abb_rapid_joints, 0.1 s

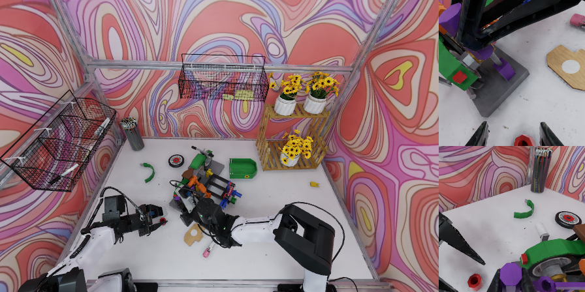R joints 62 109 56 39 9 2, 273 153 142, 59 77 -24, 79 -61 0, 17. L joints 11 64 23 -18 52 78, 241 219 80, 47 -71 -53, -88 -31 -36, 46. Camera -90 15 818, 70 -1 -72, 0 -100 2
T_ROB_R: MoveAbsJ [62.1,109.4,55.6,39.5,9.3,2.1], vmax, fine, tool0;
T_ROB_R: g_MoveTo 16.5;
T_ROB_L: MoveAbsJ [10.9,63.7,22.8,-18.1,51.8,77.6], vmax, fine, tool0;
T_ROB_L: g_MoveTo 46.5;

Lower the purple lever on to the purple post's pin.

T_ROB_R: MoveAbsJ [62.3,110.4,54.8,41.6,9.5,1.9], vmax, fine, tool0;
T_ROB_R: g_MoveTo 0.0;
T_ROB_L: g_MoveTo 47.7;
